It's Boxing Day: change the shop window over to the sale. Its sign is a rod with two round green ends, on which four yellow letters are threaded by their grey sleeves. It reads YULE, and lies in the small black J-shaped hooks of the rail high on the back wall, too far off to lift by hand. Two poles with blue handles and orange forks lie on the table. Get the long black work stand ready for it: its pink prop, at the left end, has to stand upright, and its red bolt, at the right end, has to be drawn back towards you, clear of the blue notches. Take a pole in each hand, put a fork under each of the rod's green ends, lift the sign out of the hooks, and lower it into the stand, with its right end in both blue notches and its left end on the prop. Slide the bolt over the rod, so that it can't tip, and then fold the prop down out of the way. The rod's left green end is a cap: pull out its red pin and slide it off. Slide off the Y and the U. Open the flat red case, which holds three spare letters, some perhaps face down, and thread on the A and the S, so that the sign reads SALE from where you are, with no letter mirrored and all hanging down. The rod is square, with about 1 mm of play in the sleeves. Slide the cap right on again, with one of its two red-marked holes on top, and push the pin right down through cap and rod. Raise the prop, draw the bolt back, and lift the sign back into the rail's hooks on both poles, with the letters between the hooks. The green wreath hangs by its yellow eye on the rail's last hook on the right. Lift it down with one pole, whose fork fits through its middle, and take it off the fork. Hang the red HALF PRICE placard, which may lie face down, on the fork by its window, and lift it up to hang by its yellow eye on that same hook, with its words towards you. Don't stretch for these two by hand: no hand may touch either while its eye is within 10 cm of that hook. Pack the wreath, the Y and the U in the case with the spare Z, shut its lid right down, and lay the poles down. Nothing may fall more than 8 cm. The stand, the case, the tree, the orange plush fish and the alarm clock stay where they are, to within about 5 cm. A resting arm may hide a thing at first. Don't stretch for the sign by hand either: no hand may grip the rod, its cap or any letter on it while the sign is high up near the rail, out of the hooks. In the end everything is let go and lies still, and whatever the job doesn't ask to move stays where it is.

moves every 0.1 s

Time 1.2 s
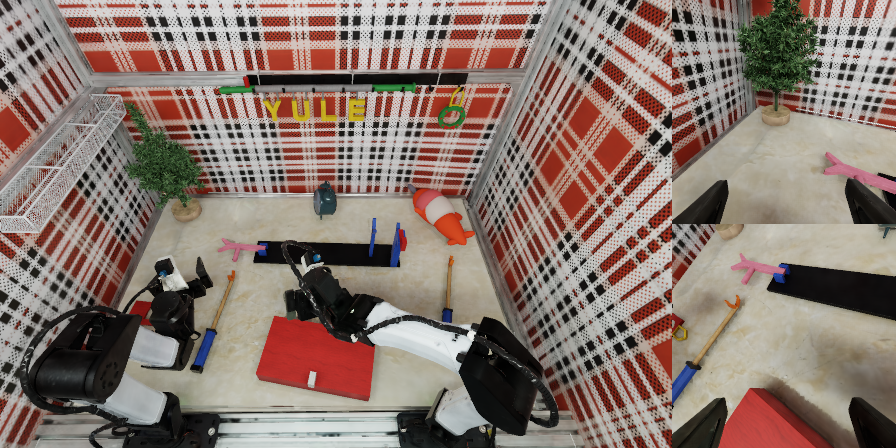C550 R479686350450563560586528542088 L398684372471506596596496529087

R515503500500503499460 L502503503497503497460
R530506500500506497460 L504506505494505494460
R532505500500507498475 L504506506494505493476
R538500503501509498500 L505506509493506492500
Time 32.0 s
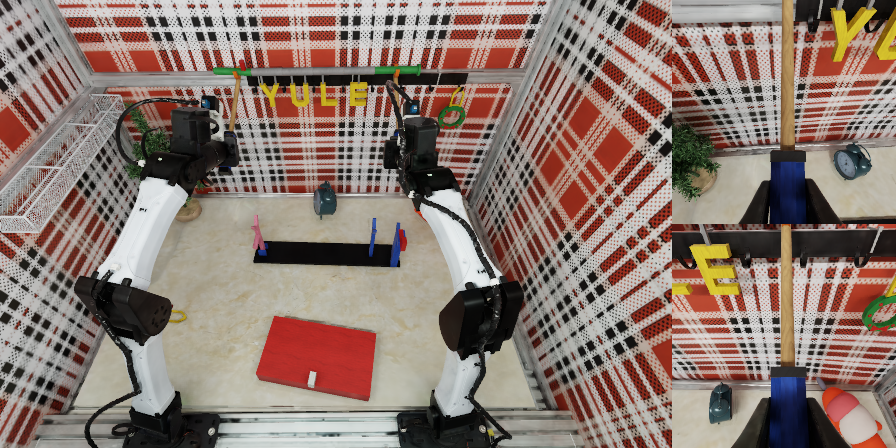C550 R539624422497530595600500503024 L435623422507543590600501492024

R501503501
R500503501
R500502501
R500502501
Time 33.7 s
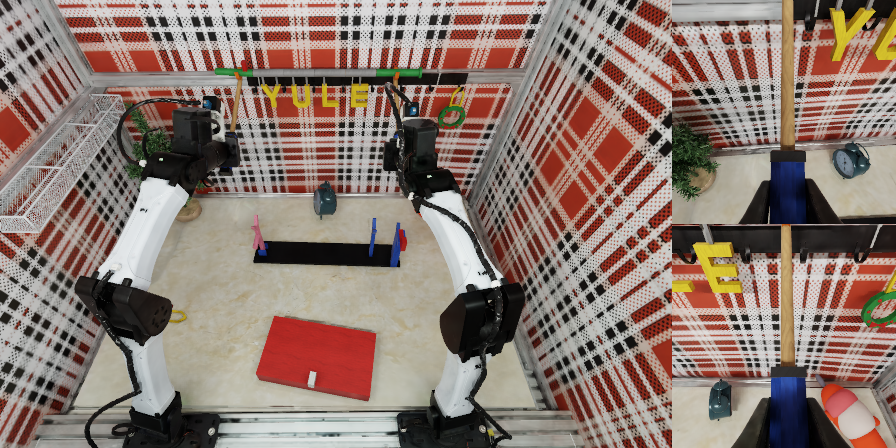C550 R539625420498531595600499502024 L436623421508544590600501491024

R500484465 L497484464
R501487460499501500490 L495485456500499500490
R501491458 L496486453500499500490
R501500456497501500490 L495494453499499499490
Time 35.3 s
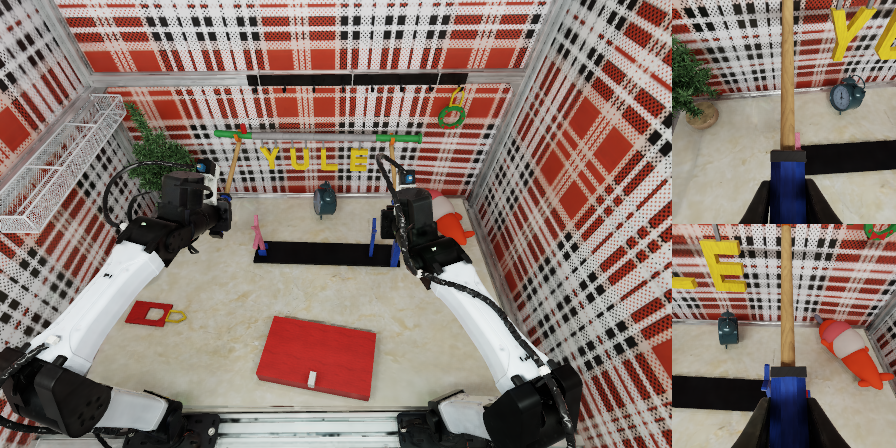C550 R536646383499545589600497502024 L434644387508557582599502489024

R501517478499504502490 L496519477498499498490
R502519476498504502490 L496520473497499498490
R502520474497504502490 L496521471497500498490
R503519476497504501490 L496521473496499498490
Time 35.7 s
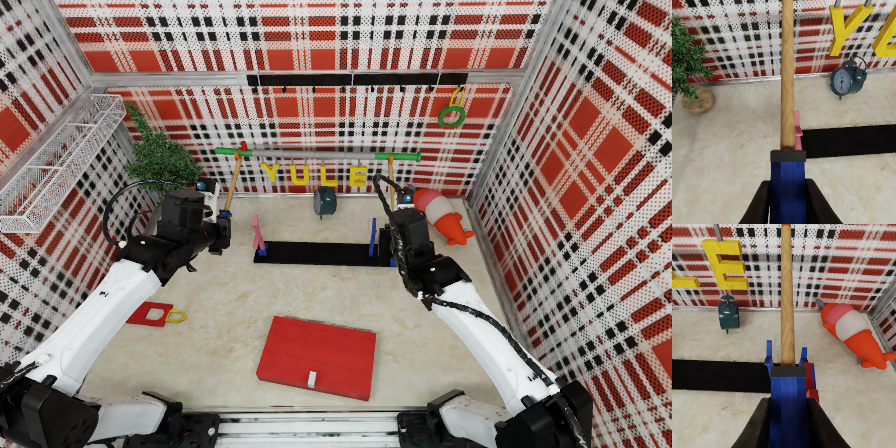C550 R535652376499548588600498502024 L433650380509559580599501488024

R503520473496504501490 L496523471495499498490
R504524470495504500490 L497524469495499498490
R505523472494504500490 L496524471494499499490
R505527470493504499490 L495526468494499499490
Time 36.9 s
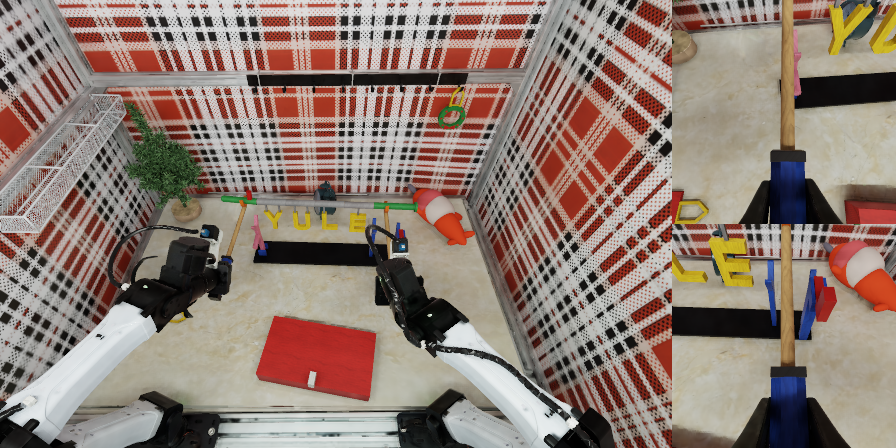C550 R534675356499560580600499501024 L433673362510570571599500486024

R506516498499504500490 L495518495499497499490
R506512500500504500490 L495515496499497499490
R506509501501504500490 L494513496499497499490
R506510501500504500490 L494514496499497499490
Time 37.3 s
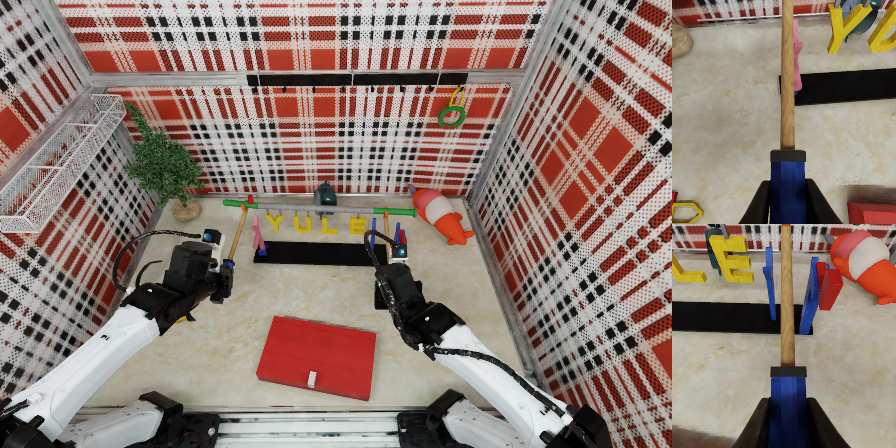C550 R534678355499560580600500501024 L433676362511570571599499486024

R506511501500504499490 L494516495498497499490
R507511501499504499490 L494516495498497499490
R507513501499504499490 L494516495498497499490
R507511500499504499490 L495513495498497499490
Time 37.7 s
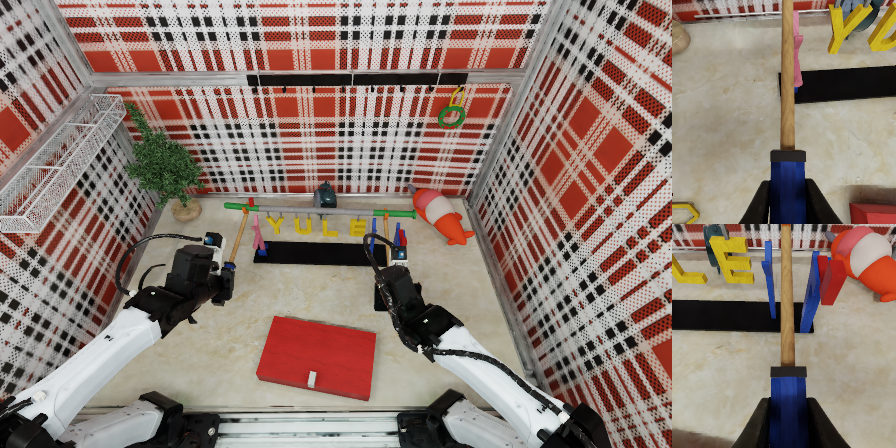C550 R534681355499560580600500501024 L433679362511570571599499486024

R506509500499503499490 L494511495498497499490
R506506500499504499490 L494509495498497499490
R506505500499504499490 L494509495498497500490
R505505500499503499490 L494509495497497500490
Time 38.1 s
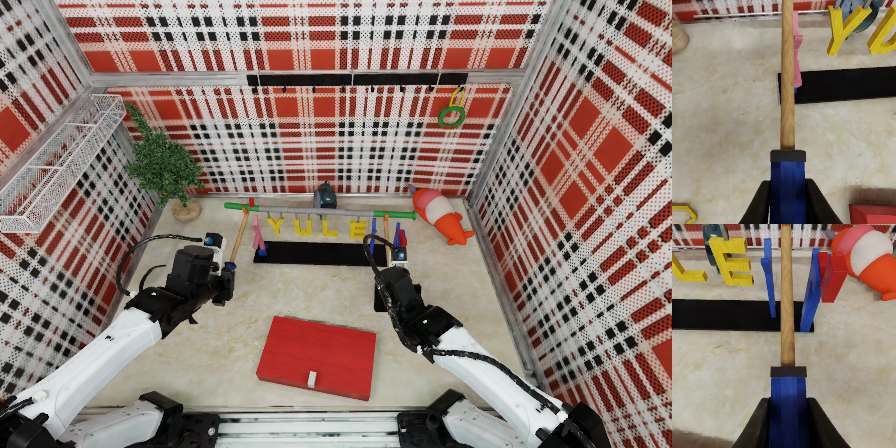C550 R534681355499560580600500501024 L433679362511569571599499486024

R506505500499504498490 L494510495497497500490
R506505500499503498490 L494508495498497500490
R506504500499503498490 L494506496498498500490
R505502500 L495502498
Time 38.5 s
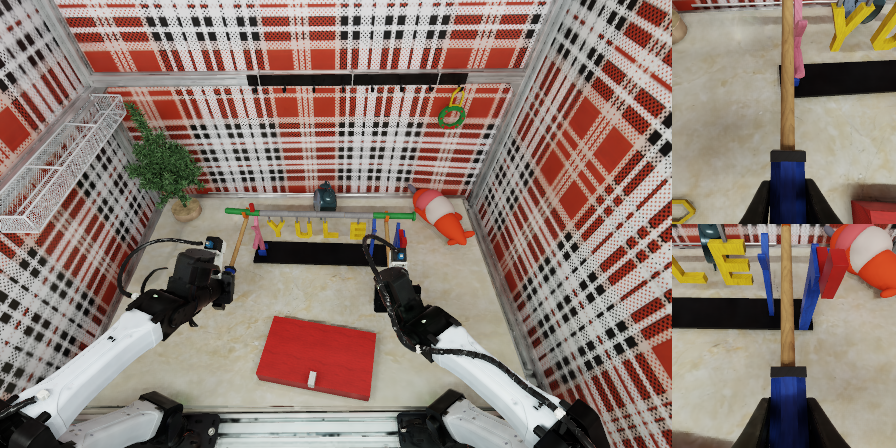C550 R534682355500561580600500500024 L432682361511571570599498487024

R504501500 L496498499
R503500500 L498498499
R502500499
hold
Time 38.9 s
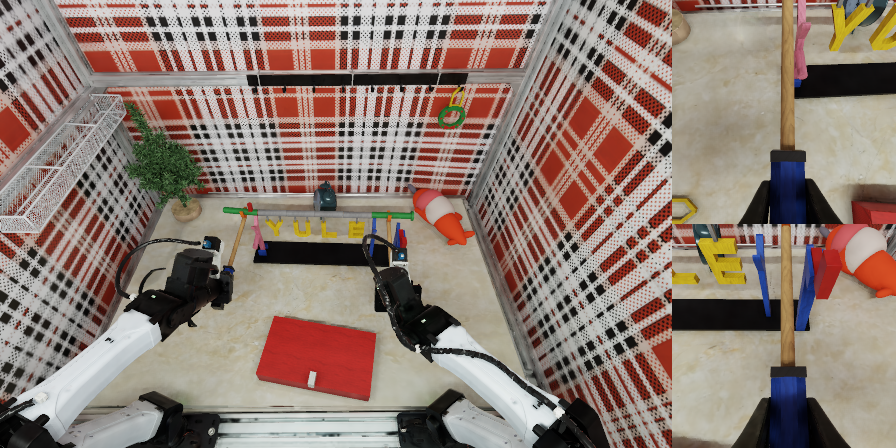C550 R535682356502560580600499498024 L432681360510571570599498488024

hold
hold
hold
hold
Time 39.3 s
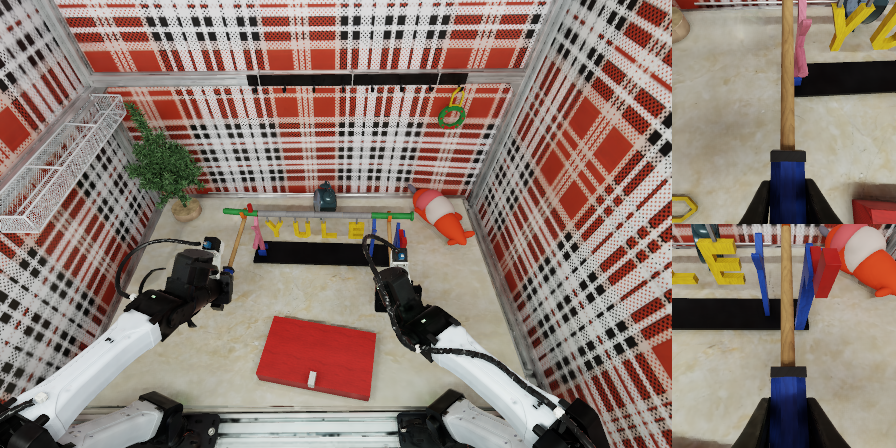C550 R535683355503561579600499498024 L432681360510571569599498488024

hold
hold
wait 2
R497505501 L498505501501499501490
R494511501501499501490 L496511501501499502490
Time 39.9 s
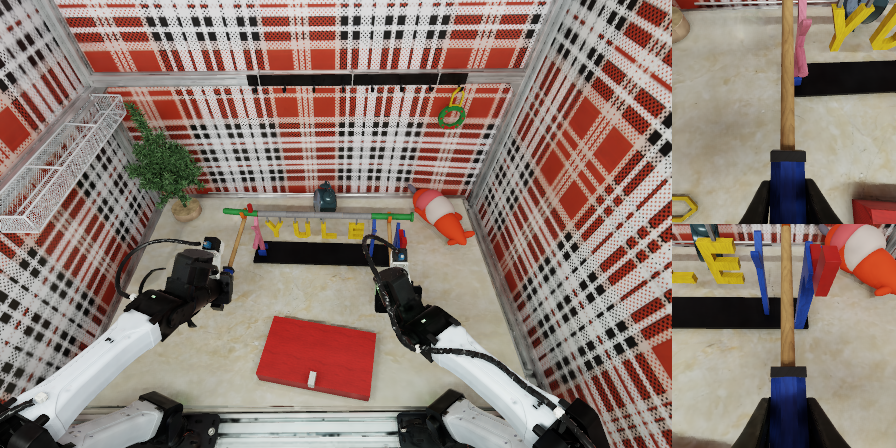C550 R535683355503561579600498498024 L432681360510571569599498488024

R494516501 L495517501
R493519501 L495521500501500503490
R494516503502500502490 L496519501
R494512504503500503490 L498516503
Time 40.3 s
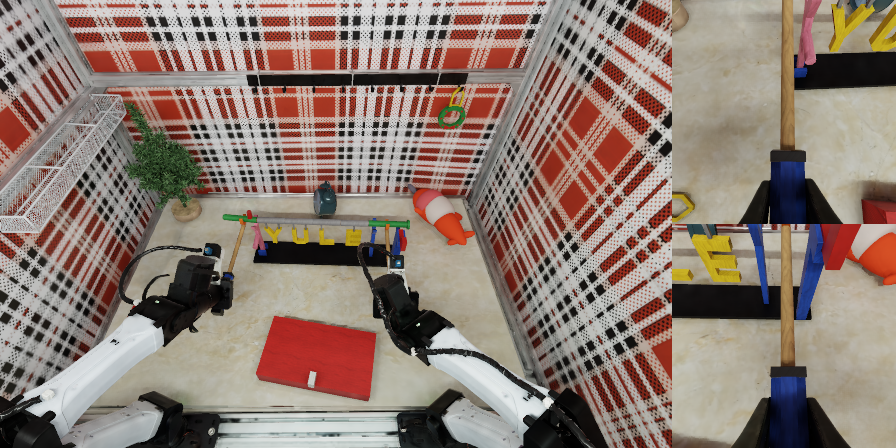C550 R535689354503563578600497498024 L430687359509572569599499489024

R495510505504500503490 L499514504
R495509504504500502490 L499515504
R496511504503500502490 L499518503
R496513504503500502490 L499520503
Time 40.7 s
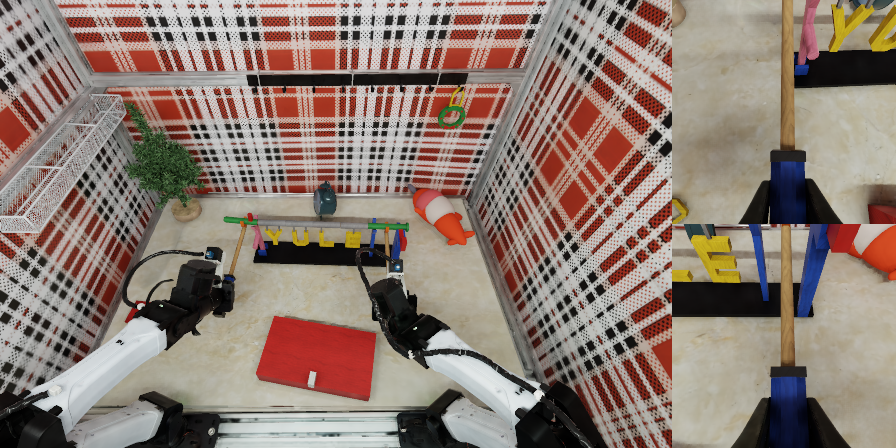C550 R534693355503561579600498497024 L430691360509571570599499489024

R496515503 L499520503
R496516502 L499518503
R496514501 L499517502
R495510501 L500515500
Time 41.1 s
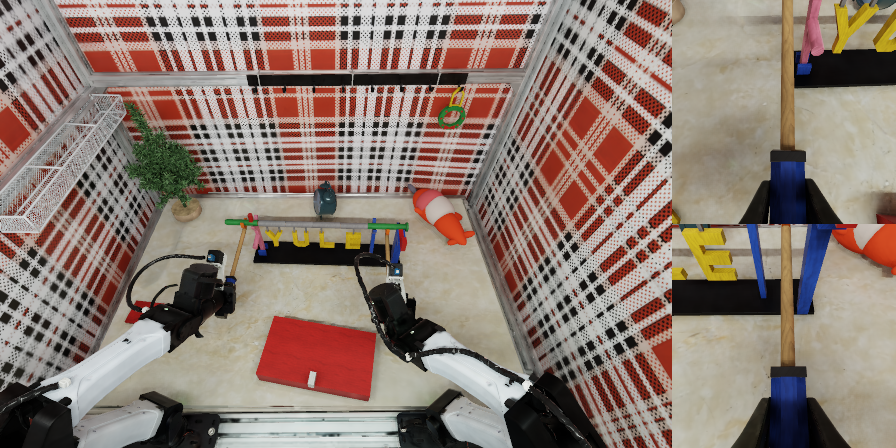C550 R535697355504560580600499496024 L430694361508570571599499490024

R495509501 L500516499499501502490
R495510500 L500517498498501502490
R496513499 L500520497498501503490
R496515498 L500521496497502503490
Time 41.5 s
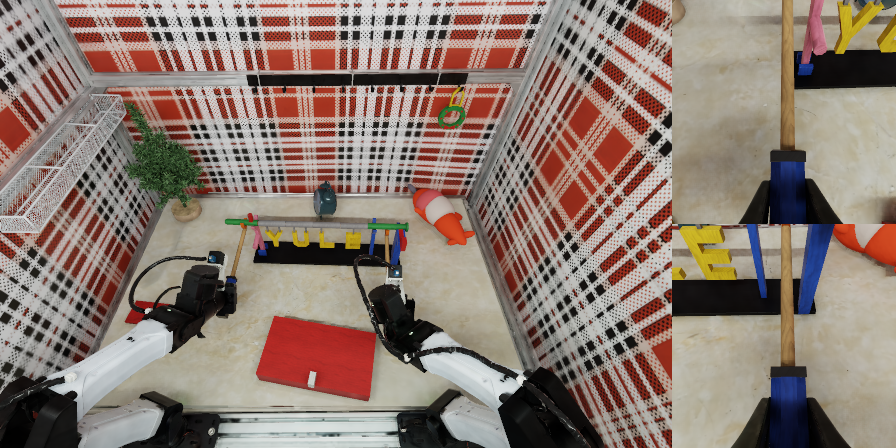C550 R534699356504559580600499496024 L430696361508569572600499490024

R496513498 L500519495497502502490
R496509499 L500516495497502502490
R496505499 L501513495497502502490
R496505499 L501513495497502502490
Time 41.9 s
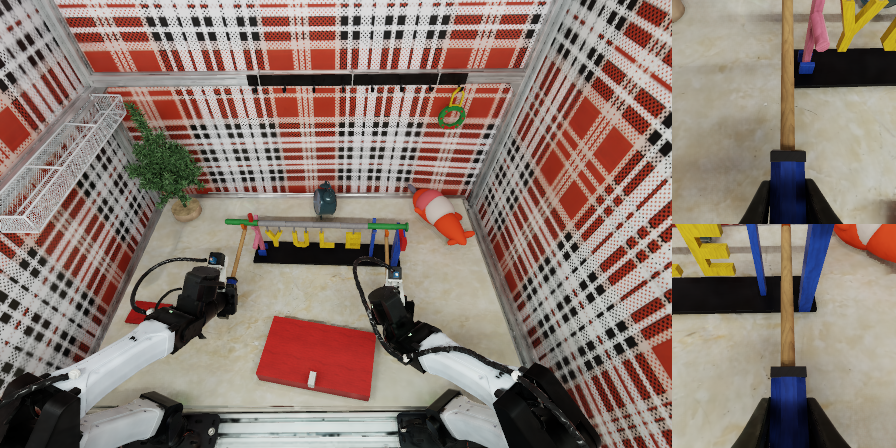C550 R534700356504559581600500496024 L430697362508569572600499490024

R496505498 L500514494497502502490
R497506498 L500514494497502502490
R497506497498498500490 L500512494497502502490
R497505498 L501507497498502502490
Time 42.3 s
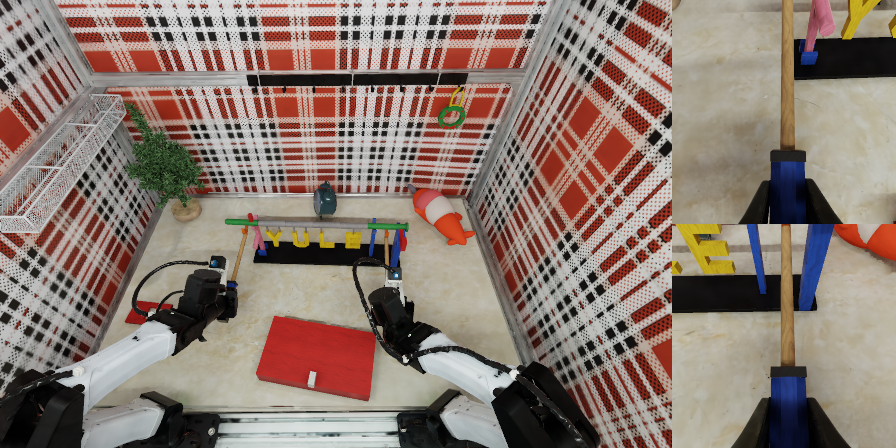C550 R534701356504559581600500496024 L430700361507570571600500490024

R497502498 L502502499
R497502499 L502501499
R498501499
hold
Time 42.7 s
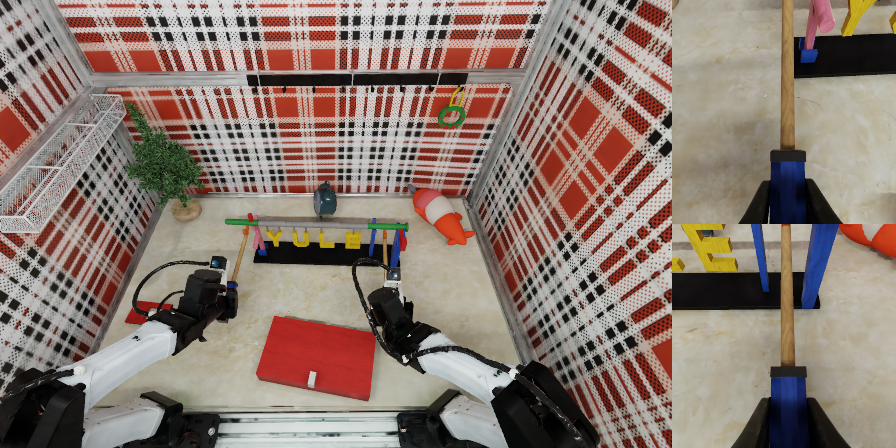C550 R534702356502560580600500497024 L430700360507571570599501489024

hold
hold
hold
hold
R500500488 L500500488
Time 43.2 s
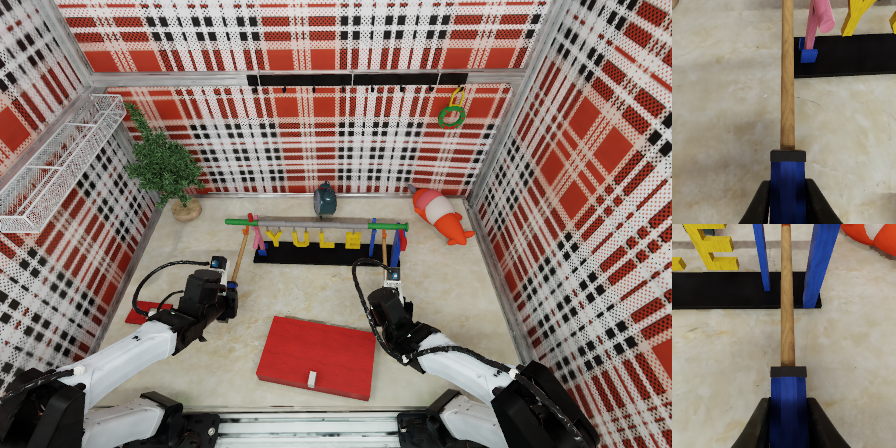C550 R533702355502560580600500498024 L430700360507571570599501489024

R499500476 L500500476
R501489468 L498490468
R506478469500503499490 L495480468
R511462477500505498490 L493466475498498500490
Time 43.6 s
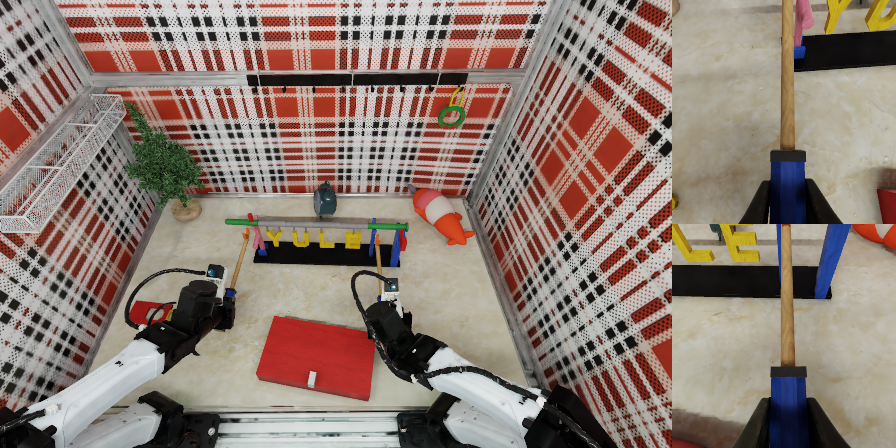C550 R530698346496559580600502503024 L430696352510568572599501486024

R512451484499506497490 L493458479496497500490
R512445492499506497490 L488469480494498501490
R514448494499506496490 L483485478493499501490
R517460494498506495490 L479505474491499502490
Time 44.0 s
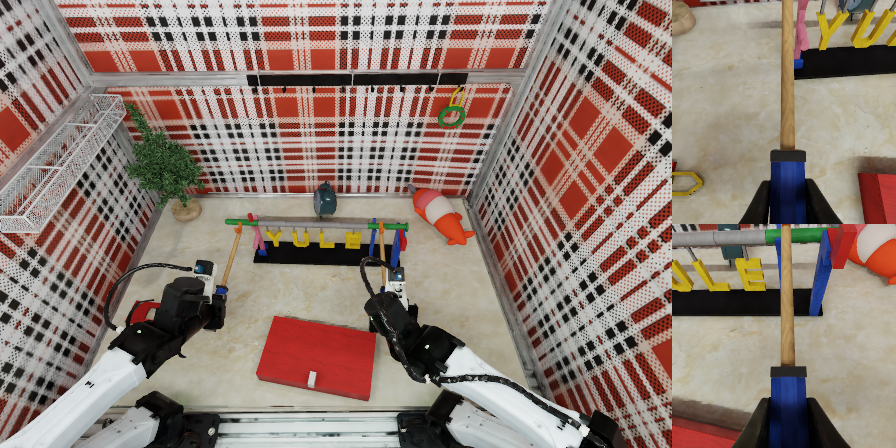C550 R530681344497558581600504501024 L428685348510569572599500487024

R528470494497505494490 L477520471489501503490
R539474495498504495490 L477528469489504502490
R545476496498504496490 L478534467489505502490
R546481497499501497490 L483535471490506501490
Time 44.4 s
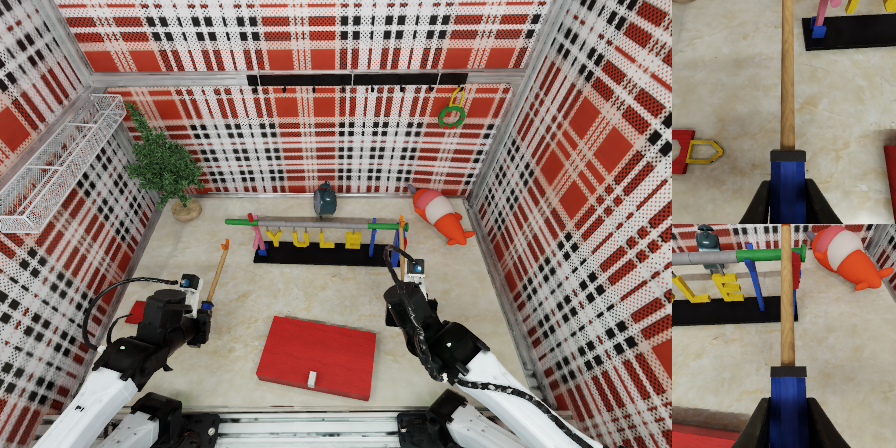C550 R541674344503559581600502494024 L419692340507574567599502488024

R542486497498498497490 L490534477491507501490
R542491497498496497490 L493534481493507500490
R525495497498494497490 L497525486495506500490
R521502498497494498490 L501522492498505499490
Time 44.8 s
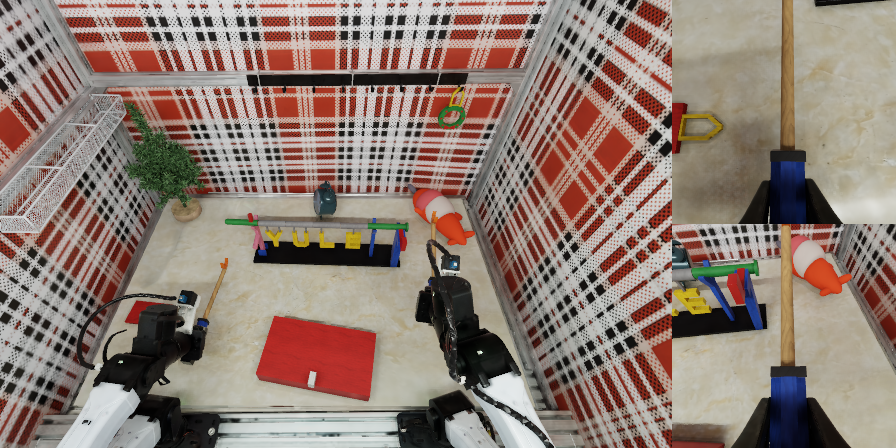C550 R556671344508558581599502489024 L415703334507579561599503485024

R522509501495495499490 L504521498500505498490
R533513502495500499490 L503526500500503498490
R529522504495501500490 L503522501
R520529507496500500490 L503516504502501498490
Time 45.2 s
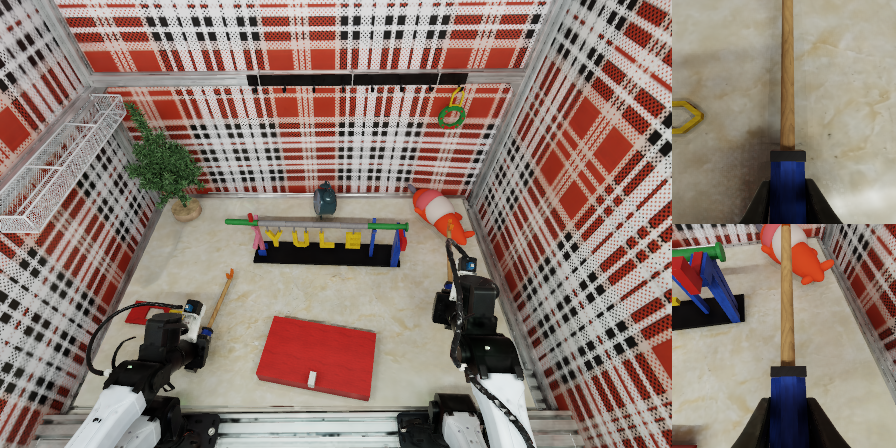C550 R567677343513564576599500483024 L415712333509580559598502482024

R517533510497501501490 L503511506503501498490
R517532511499503500490 L503509506503501498490
R517529512501504500490 L503508505503501498490
R516528513502504500490 L503507504502501498490
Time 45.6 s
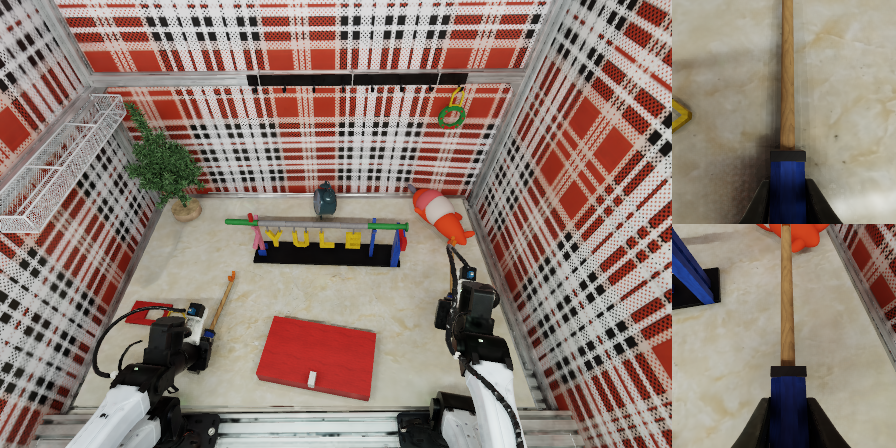C550 R572692344515571569598500479024 L416716333509580560598502482024

R515528513503504500490 L503503504502501498490
R514529513504503499490 L503500503
R512524512505502499490 L503499502
R509522511506501499490 L502500501
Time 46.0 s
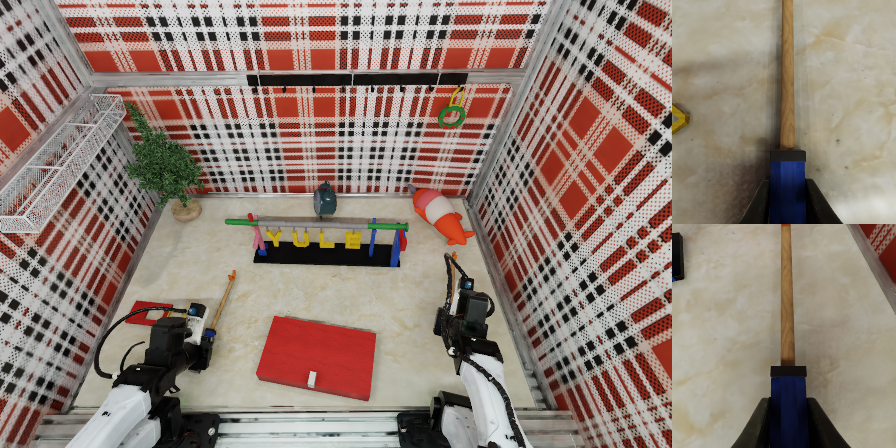C550 R575706344517574565597500475024 L416717334509579561598503482024

R507516513508500498490 L502500500
R505515512508500498490 L502499500
R504508511507500498490
R504503511507500498490
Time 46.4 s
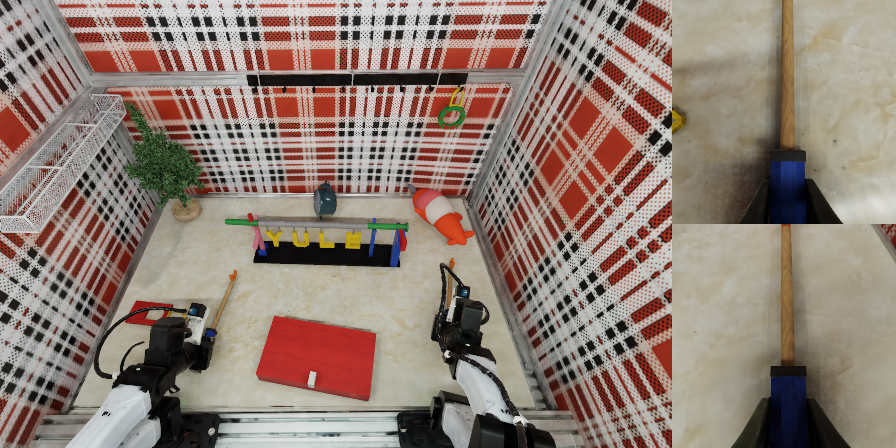C550 R576714345517573566597500475024 L416717334511579561598501481024

R504500512507500498490
R504503509506500499490
R504504507504500499490
R503499506504500499490
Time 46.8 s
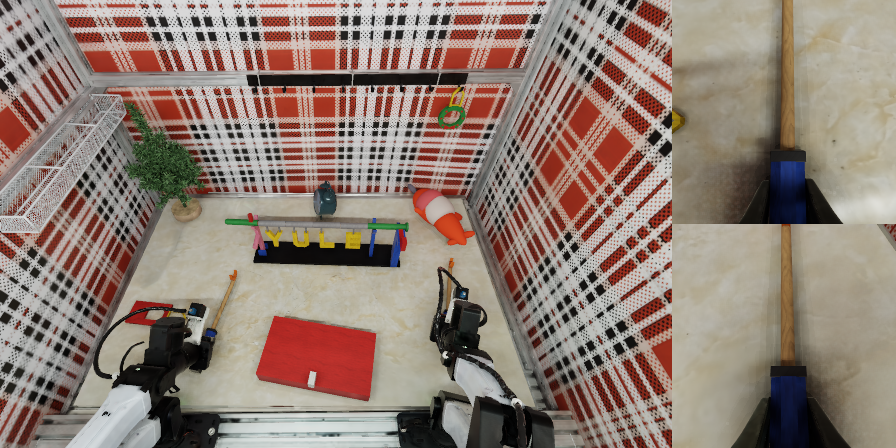C550 R576717345518572567597500475024 L416717334511579561598501481024

R503498507504500499490
R503500506504500499490
R503504504
R502505503
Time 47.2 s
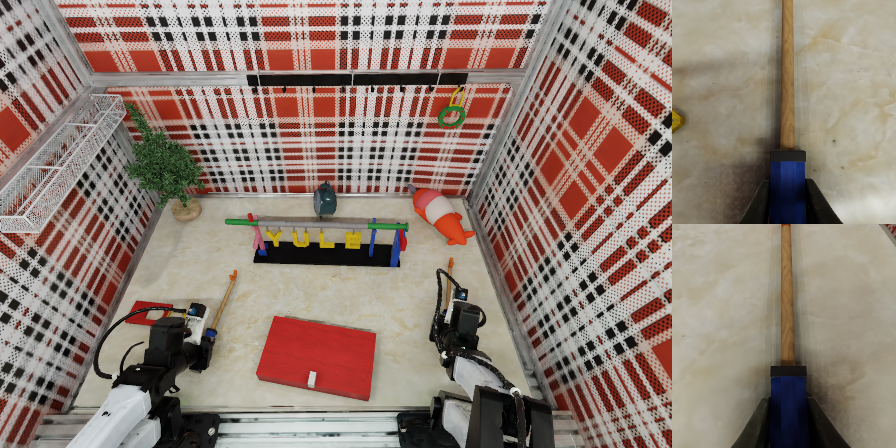C550 R576718346518571568597500475024 L416717334511579561598501481024

R503501504
R502501502
hold
hold
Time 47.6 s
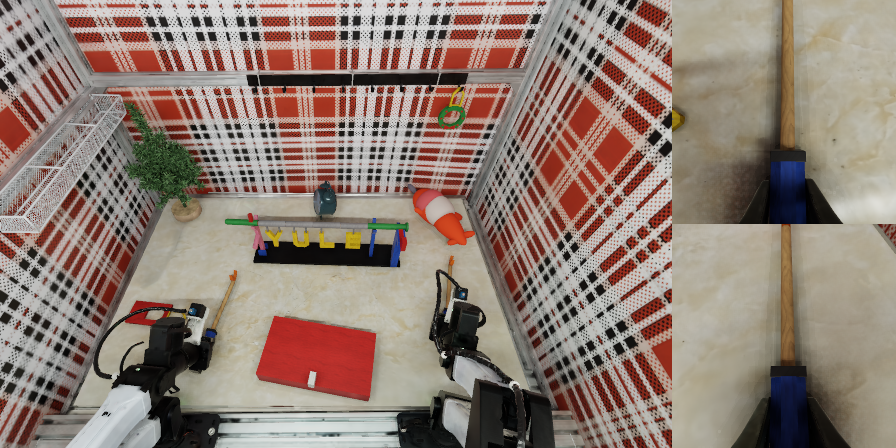C550 R577718347518569570597500475024 L416717334511579561598501481024

R502501499
R502501499
R501501499
R501502499
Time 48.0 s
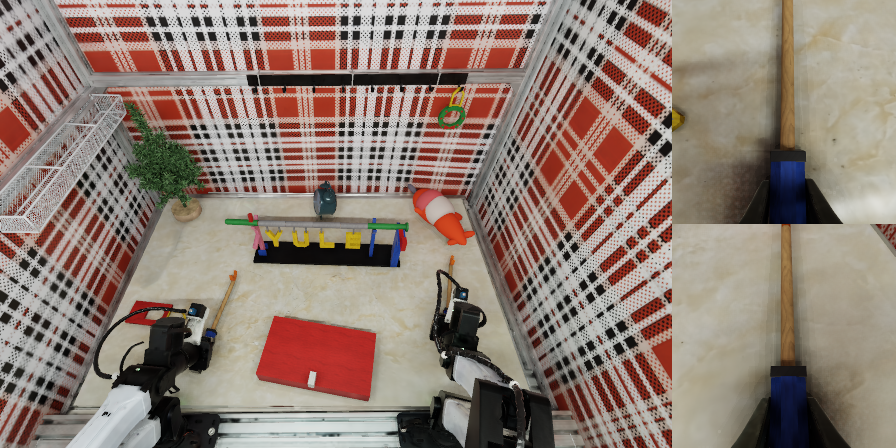C550 R577718347519569570597500474024 L416717334511579561598501481024

hold
hold
R500502498
R499502498
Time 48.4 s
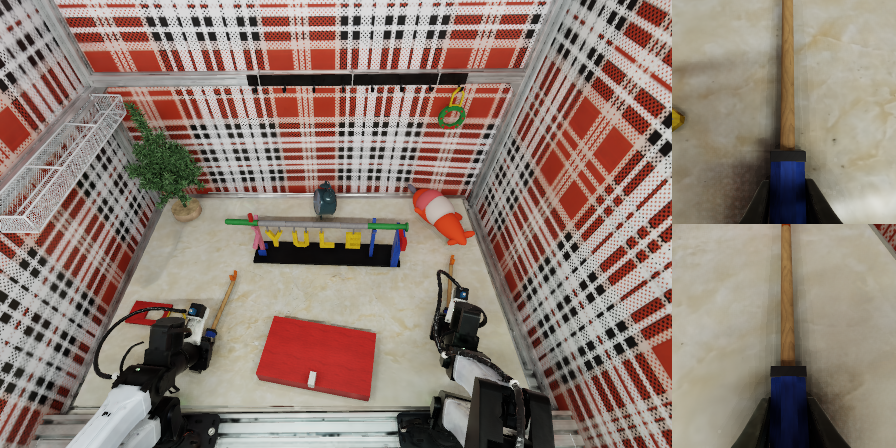C550 R577718348518569570597500475024 L416717334511579561598501481024

R499502498
R500502498499500500522 L500500501500500500522
R500502498499500500522 L500499501500500500522
R499501498499500500519 L500500501500500500520
R500499500
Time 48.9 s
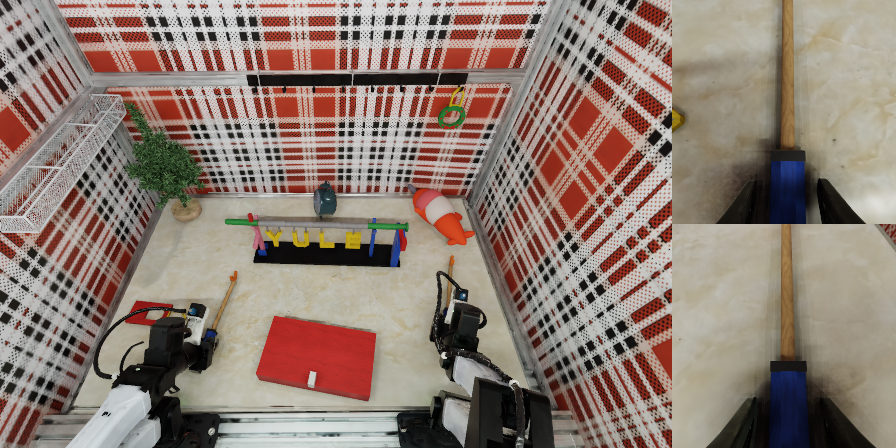C550 R577719347518570569597500475044 L416717334511579561598501481045

hold
R500498501
R500498502
R500481502 L501482500
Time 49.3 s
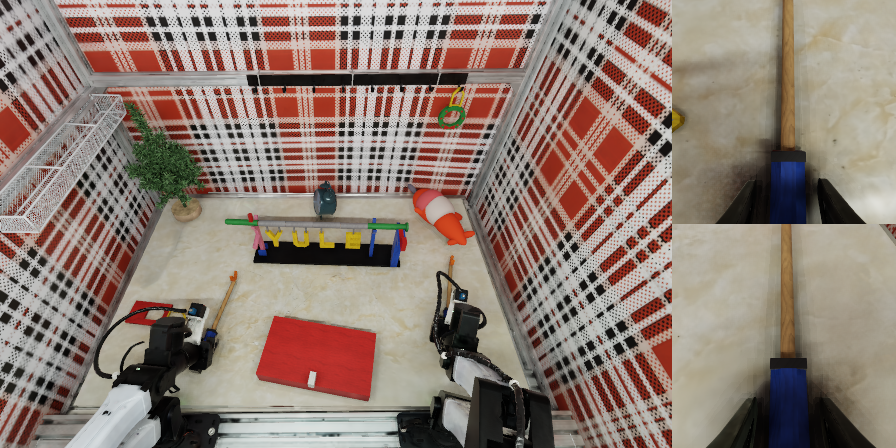C550 R577719346518570569597500475044 L416716334511579561598501481045

R500465502 L501465500
R495447507503499500500 L506453509503499500500
R489444508501498500500 L512456515502499499500
R480461507498496501500 L516477520501498499500
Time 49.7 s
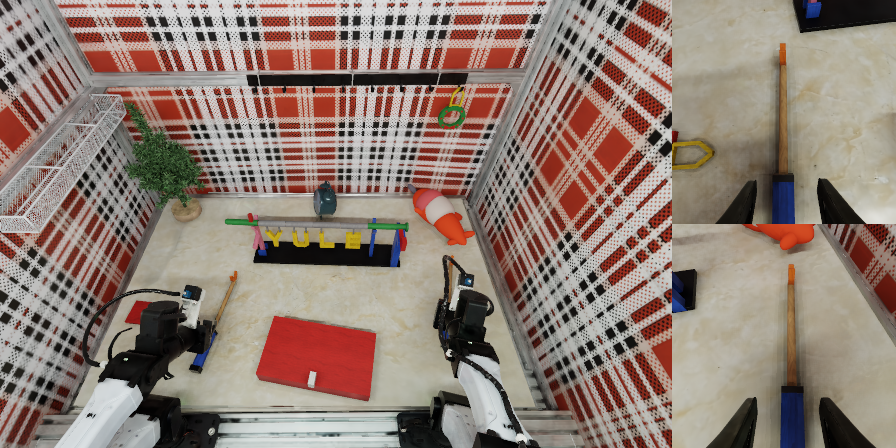C550 R575701351517564575597500478044 L419699340513573567598502479045

R476475506496496502500 L517492526501495499500
R475481508497497502500 L516496532505493498500
R484485507 L511493527507493498500
R485480511502500501500 L511484534512493497500
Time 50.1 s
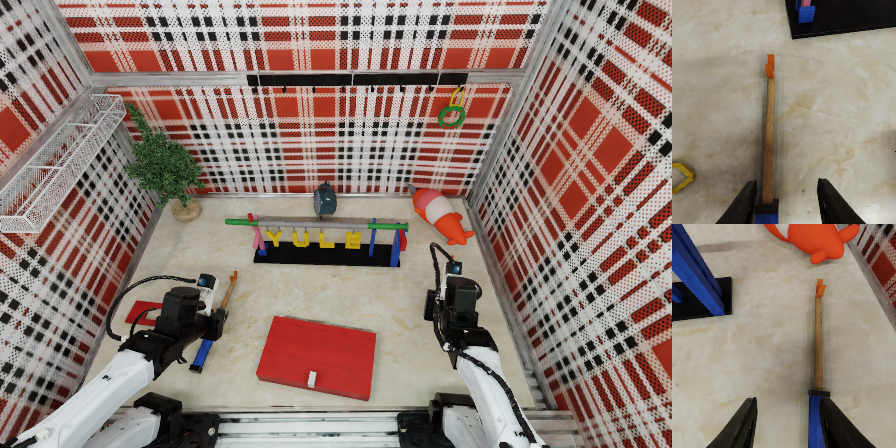C550 R567695353512566575599500484044 L424701347511575566598502481045

R484476514504500500500 L513481538514493497500
R477470519505498500500 L518480545514494496500
R484473517505500500500 L514484534511495497500
R485473517505500500500 L514484534512494496500
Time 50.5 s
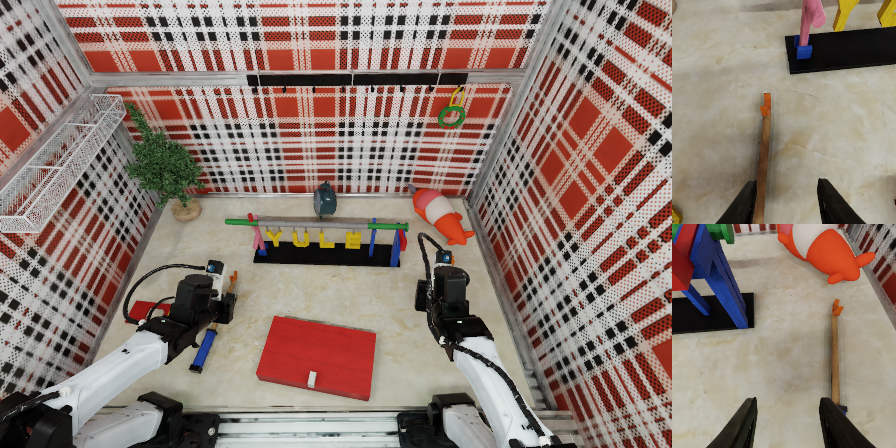C550 R561689358509563577599500489044 L429698358510569572599502484045

R484473517505500500500 L516480536513494496500
R477468520506498500500 L519481542513494496500
R483473516505499500500 L514484532511495497500
R484473516506500500500 L514483532512495497500
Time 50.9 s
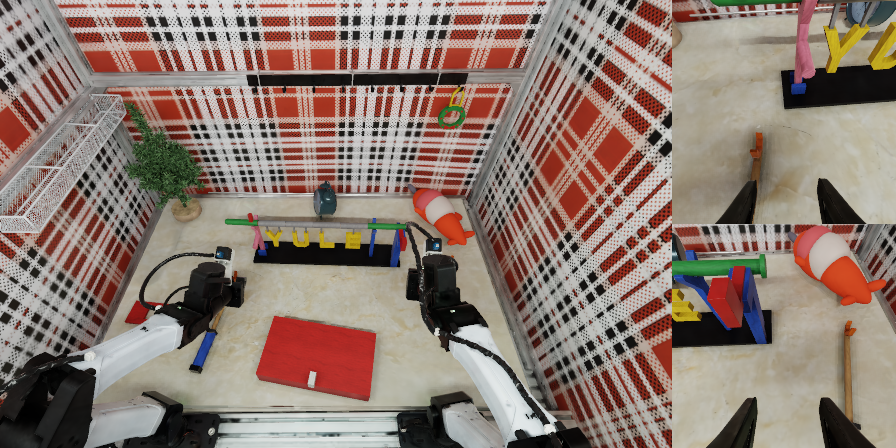C550 R554682362506560580600500493044 L433695368509562578599502487045

R484474516505500500500 L514484531512495497500
R481473517505499500500 L516486533511495497500
R484473516505499501500 L515486529510496497500
R490480511504500501500 L510487520508496497500
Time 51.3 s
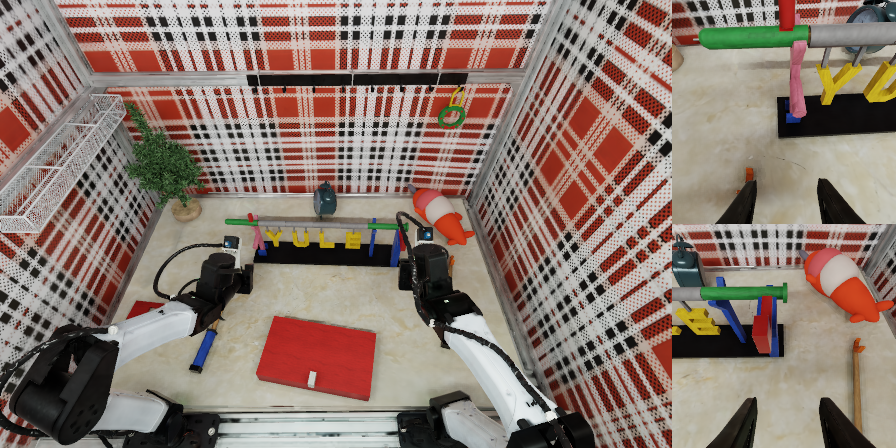C550 R549675367503557582600499497044 L438692378508555583599502490045

R492484509503501501500 L508489516507497497500
R492486509503501501500 L508492513506497497500
R491485509503500501500 L508495512505497498500
R492485509504500501500 L508495510504497498500
